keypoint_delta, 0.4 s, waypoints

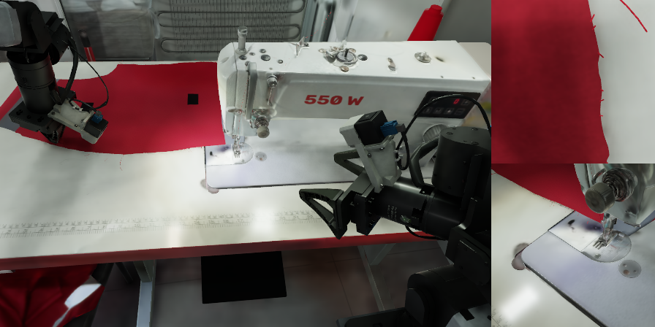R 141 389 311, -69 38 61, 66 0 75, 92. L -346 511 482, -14 99 2, -24 -2 -97, 9. Camera 530, 5 76 65, 100 -6 0

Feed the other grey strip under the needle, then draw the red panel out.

R500500500500500500500500500 L502500482504500505497500489
